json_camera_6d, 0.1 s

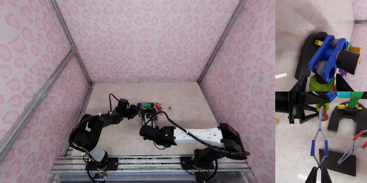R 55 247 761, -30 1 95, 95 -10 30, 11. L 4 156 904, 69 3 72, 51 -72 -46, 47. Camera 872, -1 -66 -75
{"right": {"position": [0.055, 0.247, 0.761], "rotation": [-0.095, -0.995, -0.015, 0.950, -0.095, 0.298], "gripper": 0.011}, "left": {"position": [0.004, 0.156, 0.904], "rotation": [-0.503, -0.692, 0.517, 0.515, -0.721, -0.464], "gripper": 0.047}}

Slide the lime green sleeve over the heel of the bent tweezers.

{"right": {"position": [0.054, 0.246, 0.760], "rotation": [-0.094, -0.995, -0.015, 0.949, -0.094, 0.302], "gripper": 0.000}, "left": {"position": [0.005, 0.156, 0.904], "rotation": [-0.504, -0.692, 0.517, 0.511, -0.721, -0.467], "gripper": 0.048}}
